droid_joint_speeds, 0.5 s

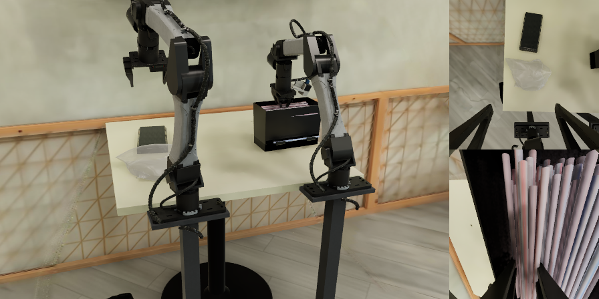R joints -1 121 110 -68 6 87, 455 -255 134, 20 -10 -97, -98 -3 -20, 26. L joints 13 77 99 -84 6 11, 275 275 317, 46 0 -89, 0 -100 1, 93. Camera -1004 455 613, 88 -29 -37, -31 -95 0

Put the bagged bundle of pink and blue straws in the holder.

[0.00, 0.00, 0.00, 0.00, 0.00, 0.00, 1.00, 0.00, 0.00, 0.00, 0.00, 0.00, 0.00, 0.00]
